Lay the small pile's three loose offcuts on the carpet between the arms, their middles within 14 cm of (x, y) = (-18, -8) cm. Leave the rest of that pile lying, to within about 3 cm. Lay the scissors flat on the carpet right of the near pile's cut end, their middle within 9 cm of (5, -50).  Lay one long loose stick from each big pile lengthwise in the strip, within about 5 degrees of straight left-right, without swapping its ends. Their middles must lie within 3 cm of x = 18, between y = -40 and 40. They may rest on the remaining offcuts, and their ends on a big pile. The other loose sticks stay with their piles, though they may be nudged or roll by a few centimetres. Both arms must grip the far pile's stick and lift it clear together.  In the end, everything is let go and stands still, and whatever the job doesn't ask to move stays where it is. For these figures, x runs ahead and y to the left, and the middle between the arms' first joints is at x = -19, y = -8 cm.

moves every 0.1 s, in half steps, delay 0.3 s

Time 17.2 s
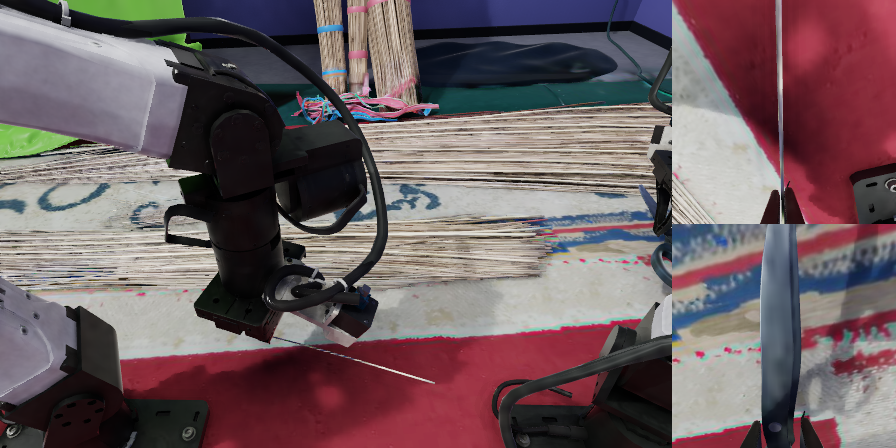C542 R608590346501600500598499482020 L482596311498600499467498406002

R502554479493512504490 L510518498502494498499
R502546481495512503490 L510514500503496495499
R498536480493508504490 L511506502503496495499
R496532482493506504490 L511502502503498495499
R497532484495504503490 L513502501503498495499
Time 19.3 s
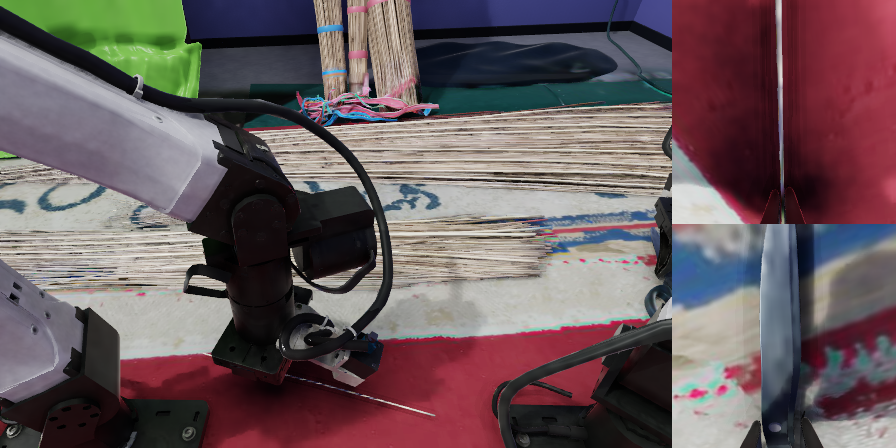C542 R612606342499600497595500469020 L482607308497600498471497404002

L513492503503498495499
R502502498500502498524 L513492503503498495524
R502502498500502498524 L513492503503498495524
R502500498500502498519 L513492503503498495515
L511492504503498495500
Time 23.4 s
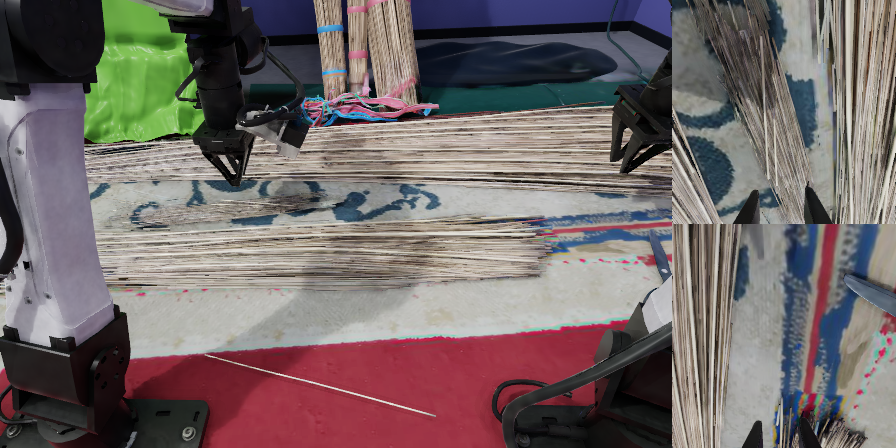C542 R601582373495599513512513402019 L462591381500600499486499401024

R493494534 L487530497
R493494534 L486536493492500502500
R494494530 L486534491492500502500
R495492526 L486526491492500502500
R497490521 L486520491492500502500
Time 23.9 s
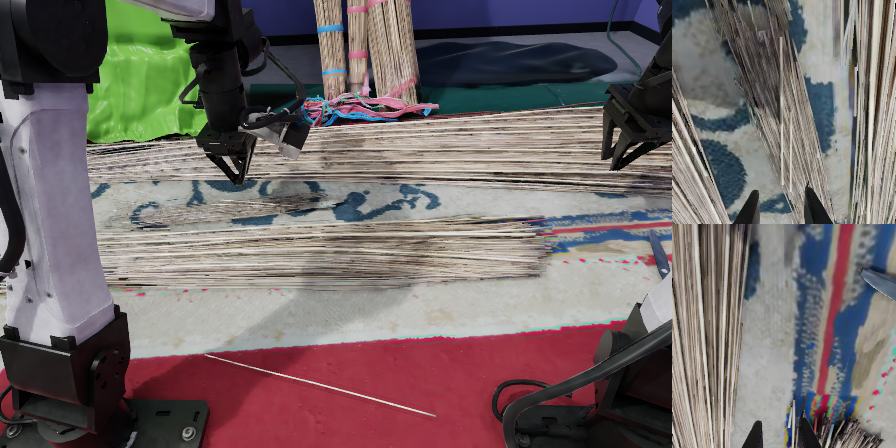C542 R600583376495599513510514401019 L463593384501600502486502401024

R497490521 L486518493492500502500
R496490519 L486518493494500501500
R496490519 L486518493494500501500
R498490519 L486516493494502501500
R498490519 L486516493494502501500
R498490519 L486516493494500501500
R498490519 L486516493494500501500
R498490519 L486516493494500501500
R497492515 L486516493494500501500
R500496508 L486516493494500501500
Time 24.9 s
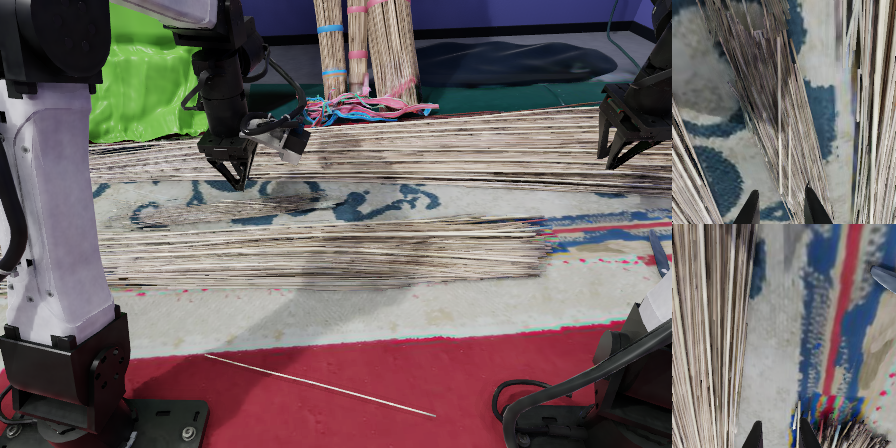C542 R599583377495599514509514401019 L463595383501600501486502401024

L489514494494502501500
L493510495
L497504497
hold
hold
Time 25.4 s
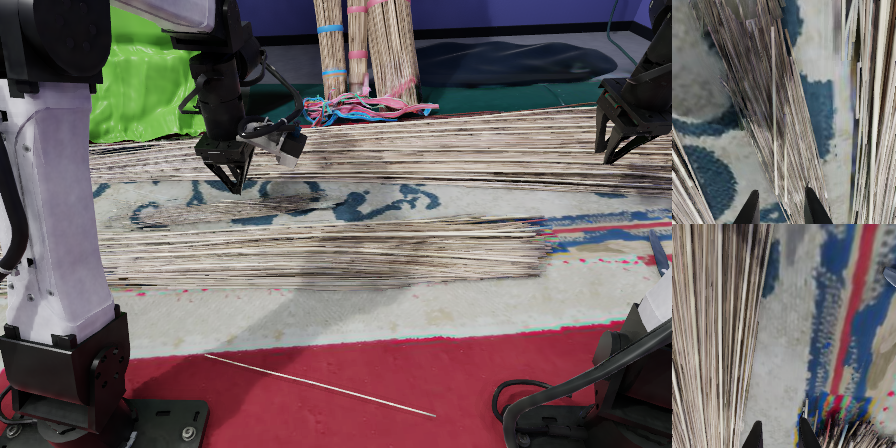C542 R599583379495599515511515402019 L461596383500600500486500401024

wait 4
L494516499
L492528500
L490534500
L492530502500498500500
L497522503
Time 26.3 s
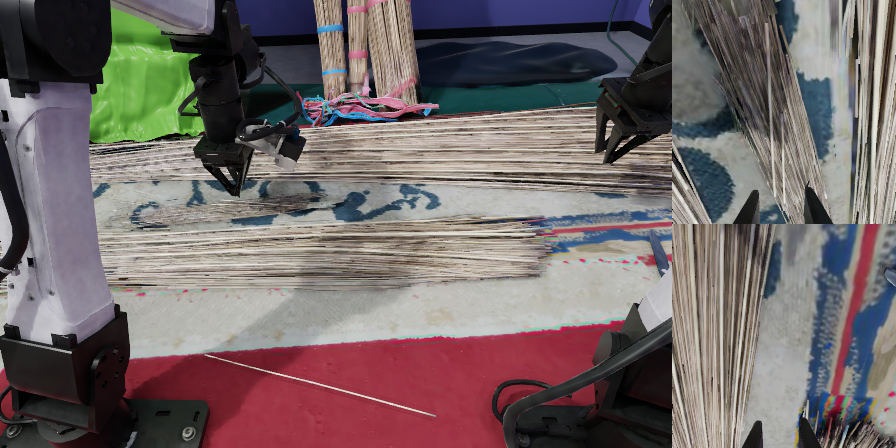C542 R599582379496599515511516402019 L461598383500600499485499401024

L498518502
L498518500
L498518500
L498518502
L498514502
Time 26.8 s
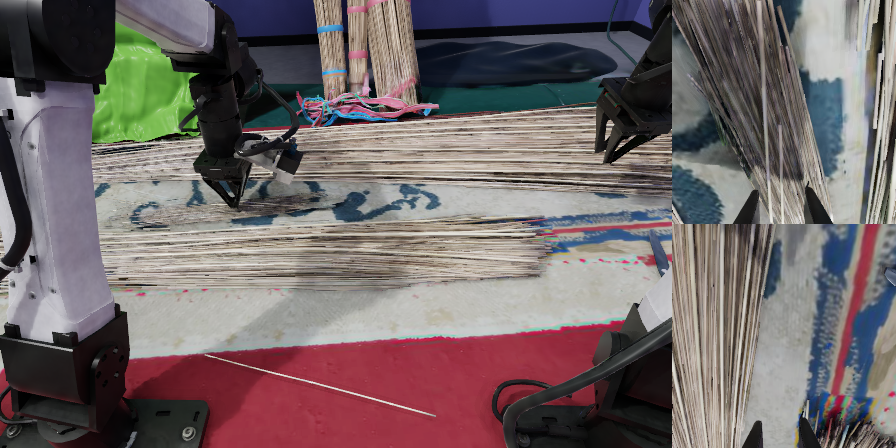C542 R599582379496599515511516402019 L459603382500600499486499401024

L500508502
L500508502
L500508502
L500508502
L500508502
L500508502
L500508502
L500508500
L500508500
L500508502
L500508500
L500508500
L500508500
L500506500500500500495
L500504500500500500495
L500504502500500500477
L500504502500500500479
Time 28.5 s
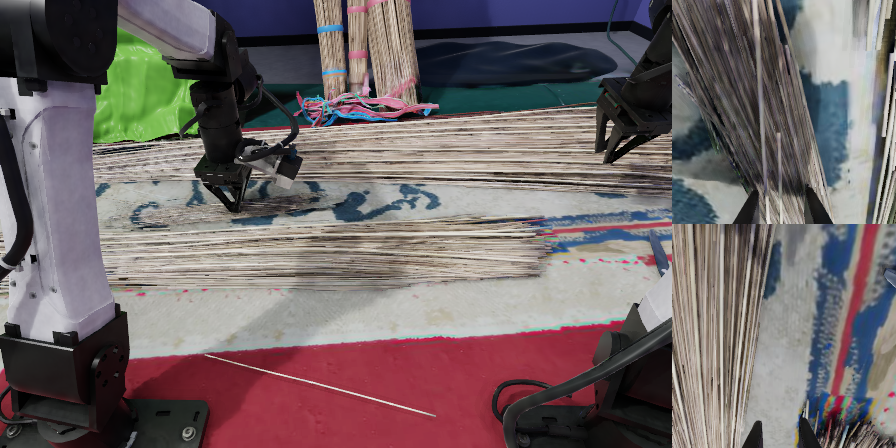C542 R599582379496599515511515402019 L459605382500600499486499401024

L500506500
L500506498
L500506498
L500506498
L500506498
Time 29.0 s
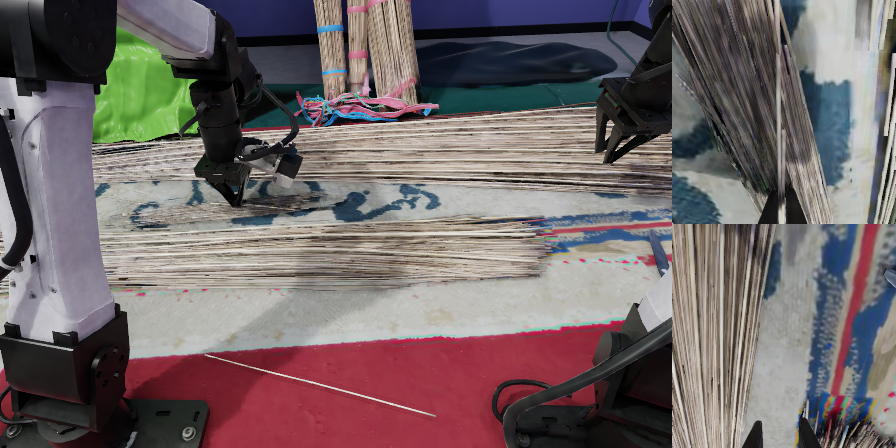C542 R599582379496599515511515402019 L459605383500600499486500401004

L500506498
L500506498
L500506498
L500506498
L500506498
L500506498
L500506498
L500506498
L500506498
L500506498
L500506498
L500506498
L500498500
L500490502
L499472506
L501454514
L501432522
L503414532508500498498
L505406532508500498498
L504404528508500498498
L505418523510500498498
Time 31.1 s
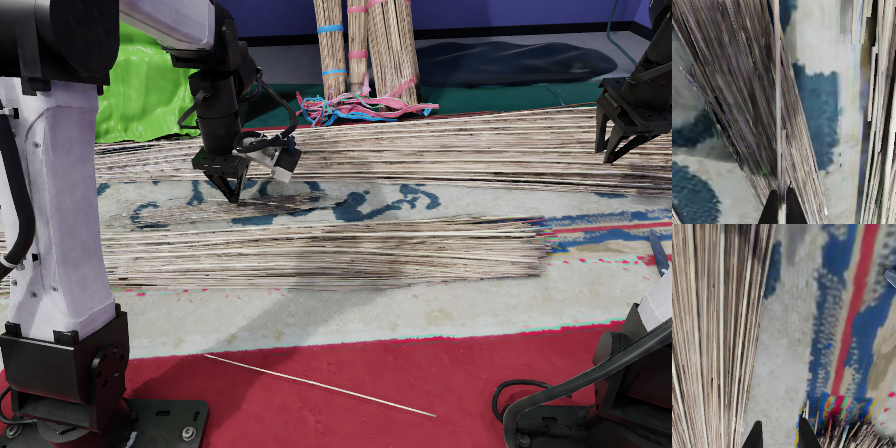C542 R599582379496599515511515402019 L459601383500600496486496401004

L504434518508500498498
L502460510506500499498
L502476510508500498498
L502488508506500499498
L501494506
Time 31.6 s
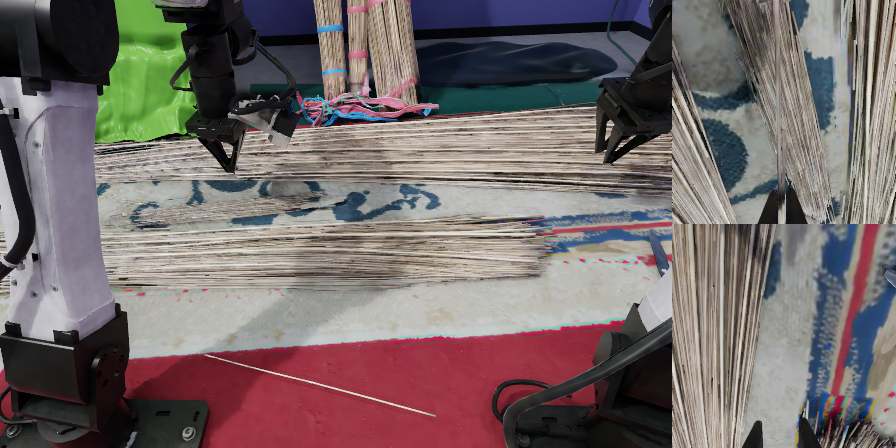C542 R599582379496599515511515402019 L459589386500600496487496401004

L500500502
L500502500
hold
L500492500
L502488502
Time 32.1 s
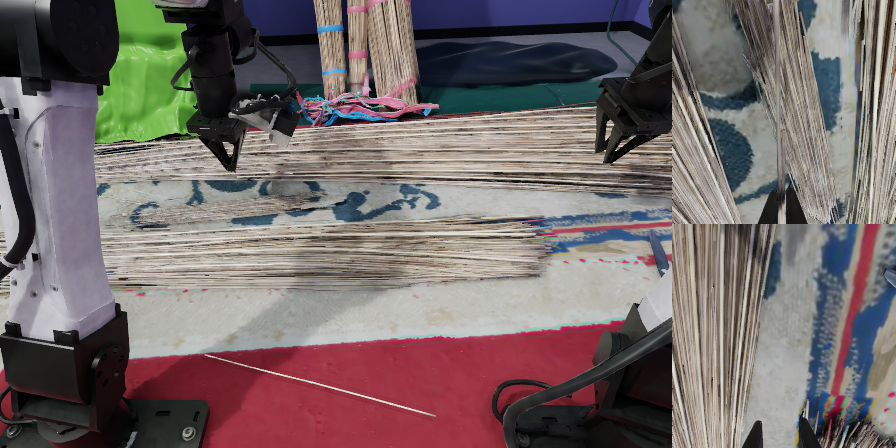C542 R599582379496599515511515402019 L459590386500600498487498401004

L502486502
L502488502
L500488502
L500488502
L502488502
L502488502
L502488502
L500488502
L502488502
L502488502
L515488476504502499498
L529488448504504499498
L528480451
L540462450510504498498
L543462445512502497498
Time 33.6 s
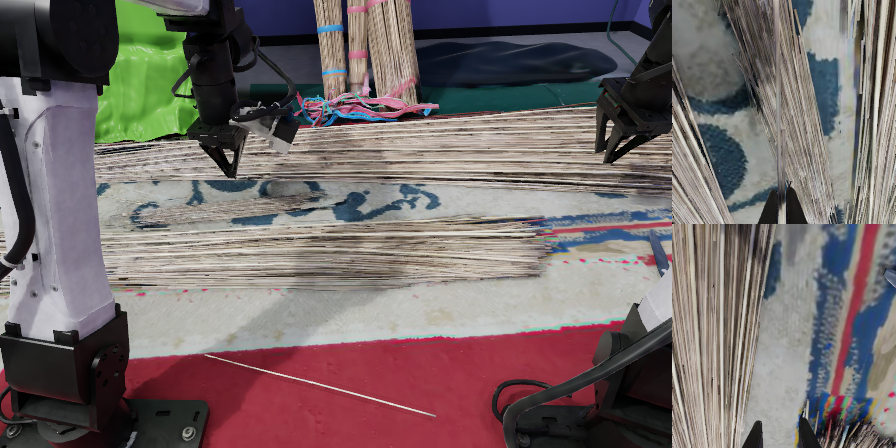C542 R599582379496599515511515402019 L459593384500600495486495401004

L550468429510502498498
L540470448510500498498
L538472449508498498498
L540474442508496498498
L547476428508498498498
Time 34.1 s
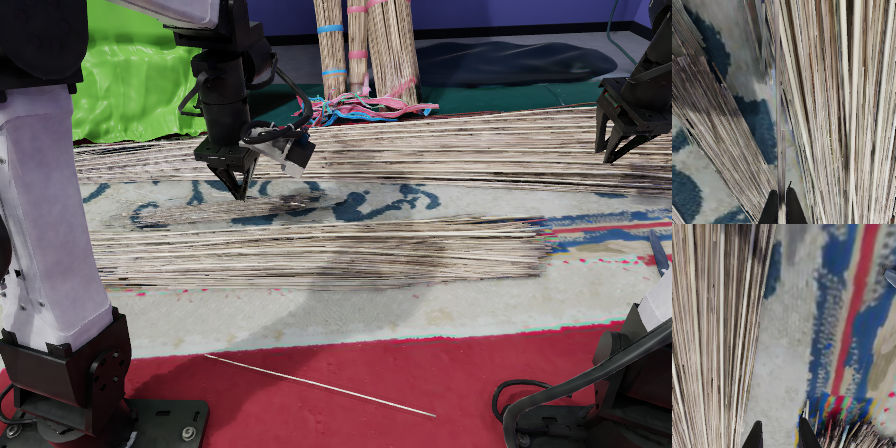C542 R599582379496599515511515402019 L465593371499600495481495402004

L538474449509498496498
L536474449509496496498
L538478442509496496498
L547478426507498496498
L537476447507496496498
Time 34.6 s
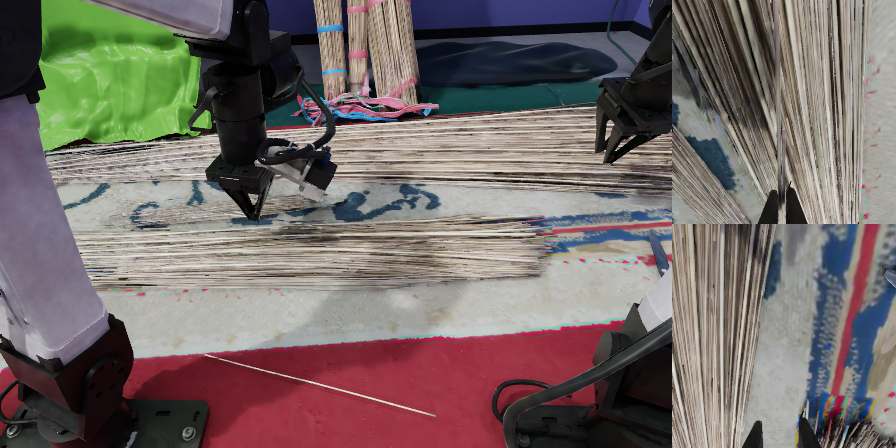C542 R599582379496599515511515402019 L472592358498600495479495402004

L535478447507496496498
L537482438507496496498
L545482424507498496498
L535480447507494496498
L533482447507492494498
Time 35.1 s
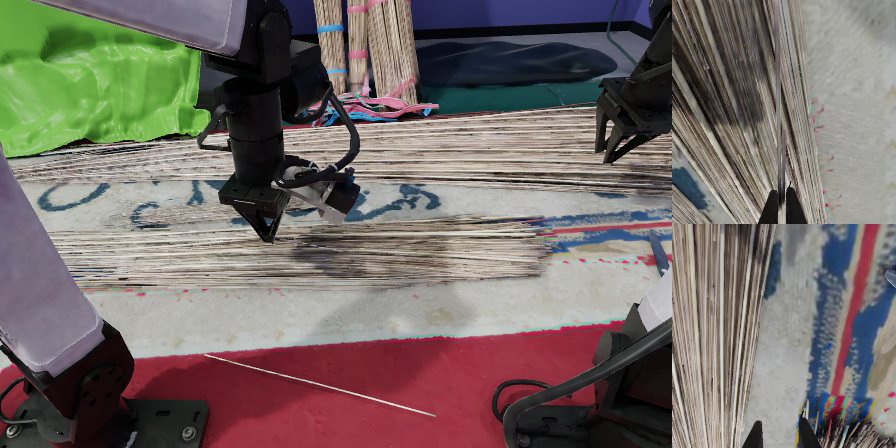C542 R599582379496599515511515402019 L479591346498600496477495403004

L536484439505494497498
L543484425505496495498
L533484446505494495498
L529496446505492495498
L532508440505494495498
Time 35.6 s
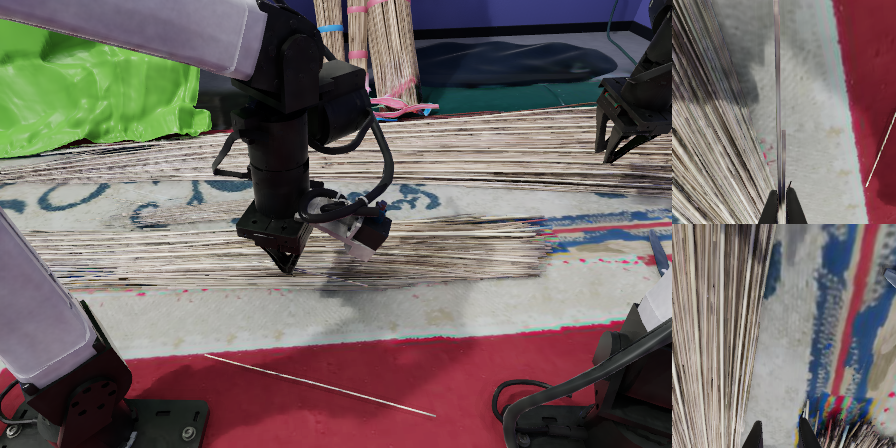C542 R599582379496599515511515402019 L487591332497600497473496404004

L536516431505496495498
L526508449505494495498
L516514470503492495498
L513524483503492495498
L509530486503494495498
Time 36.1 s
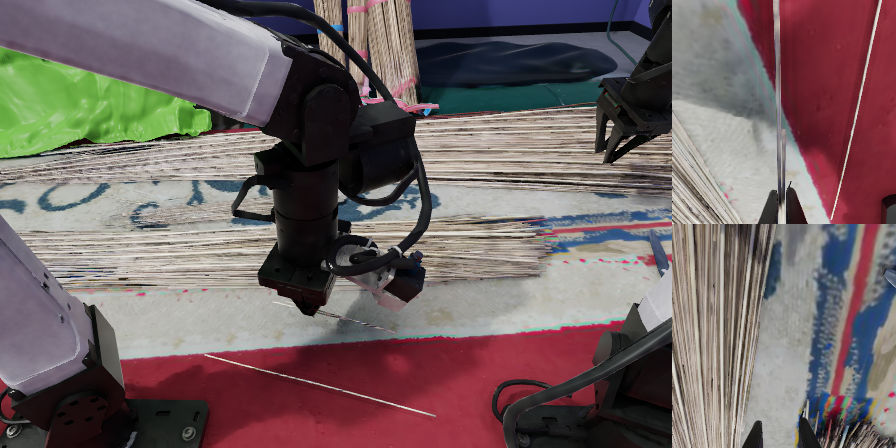C542 R599582379496599515511515402019 L493595320497600498471497404004

L505528485
L503522485
L504514489500500500498
L504512491
L505512493
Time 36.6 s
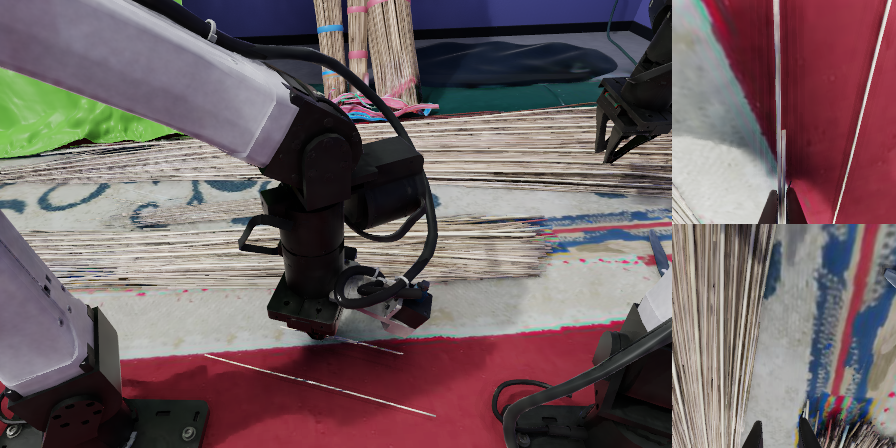C542 R599582379496599515511515402019 L495602317499600499473499404004

L505512493
L505512493
L505510493
L505506493
L502504491
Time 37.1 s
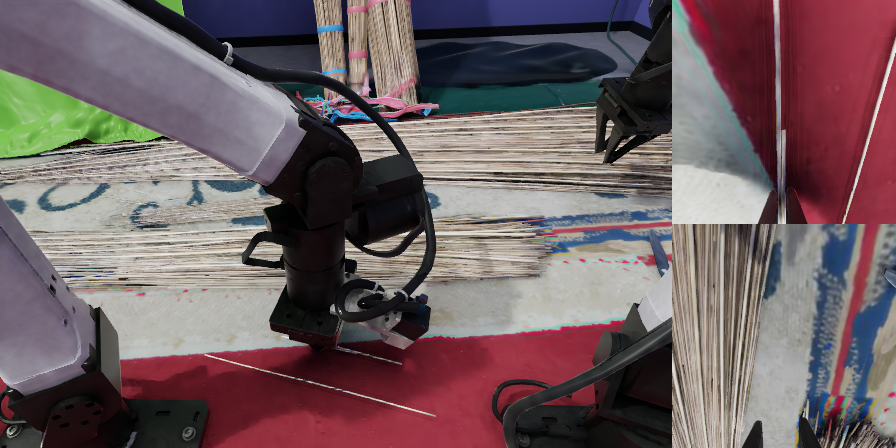C542 R599582379496599515511515402019 L495605316499600499473499404004

L500502492
L500502492
L500502492
L500502492
L500502492
L500502492
L499500494
hold
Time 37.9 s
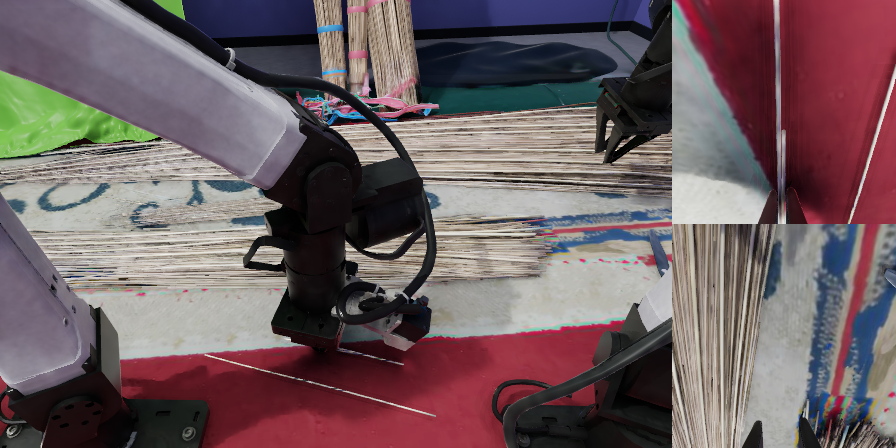C542 R599582379496599515511515402019 L495606316500600499473500404004

hold
hold
L498500498500500502521
L498500498500500502521
L500498502500500500514
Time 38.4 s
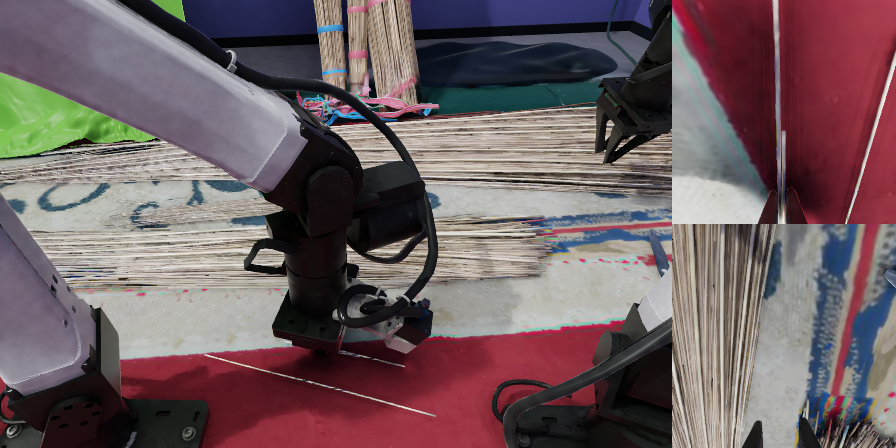C542 R599582379496599515511515402019 L495606316500600499474500403004

L503494503
L503494503
L503494503
L503478505
L503462503
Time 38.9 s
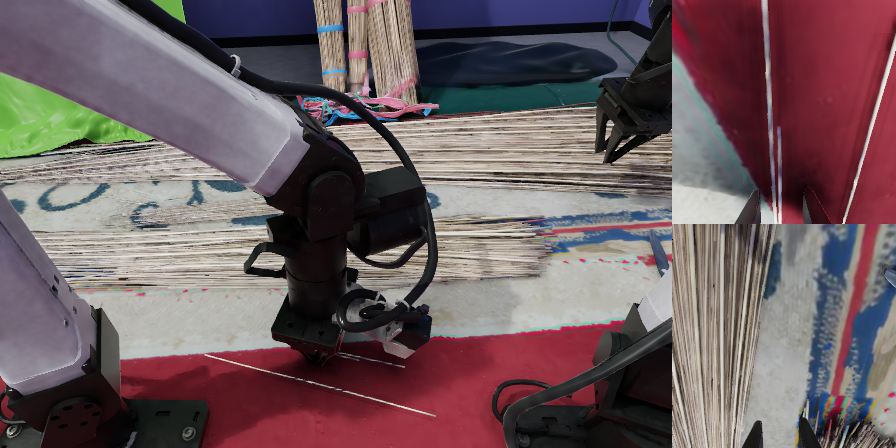C542 R599582379496599515511515402019 L495607315499600499473499404023

L506422507502496498500
L521382514502492489500
L516362535502486483500
L497364552498482482500
L474406565497484484500
L466442569498490484500
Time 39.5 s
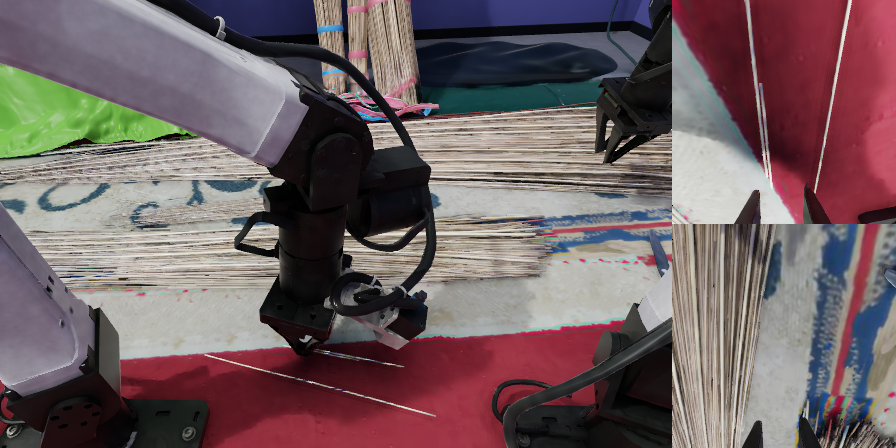C542 R599582379496599515511515402019 L492597314492600496474494404023

L456464567497496488500
L472470547500502490500
L472470549499502488500
L463472555500500490500
L452474568500496490500
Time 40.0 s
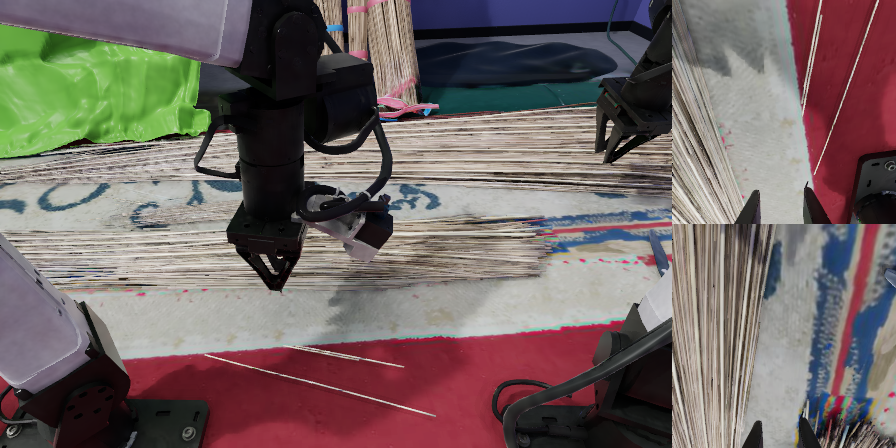C542 R599582379496599515511515402019 L483585325495599491488490401023

L469478552500502492500
L467482553498502492500
L458482559498500492500
L448482569498498492500
L465482553501502494500
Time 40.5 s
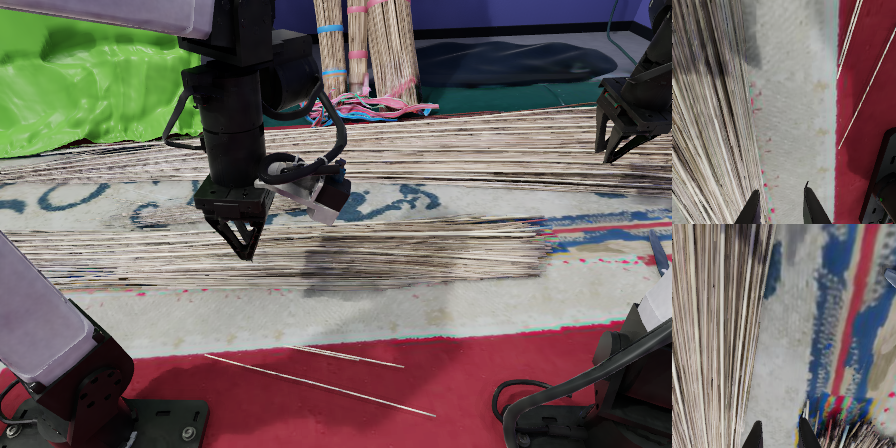C542 R599582379496599515511515402019 L474584335497599488493488401023

L465484553501502494500
L456482559499500494500
L442482570499496496500
L459484554
L457484555501500496500
